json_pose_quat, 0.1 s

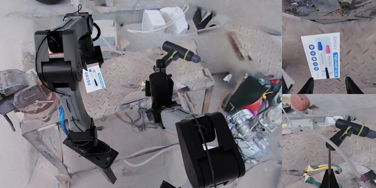R 350 100 107, 79 44 -43, 49 -87 1, 3. L 282 385 73, 3 1 -100, 73 -68 1, 55. Camera -104 -88 771, 45 27 -85, 51 -86 0
{"right": {"position": [0.350, 0.100, 0.107], "rotation": [0.131, -0.817, -0.215, -0.519], "gripper": 0.003}, "left": {"position": [0.282, 0.385, 0.073], "rotation": [0.001, -0.917, -0.398, -0.015], "gripper": 0.055}}

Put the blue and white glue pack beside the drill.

{"right": {"gripper": 0.000}, "left": {"position": [0.271, 0.380, 0.051], "rotation": [-0.004, -0.914, -0.406, 0.011], "gripper": 0.056}}
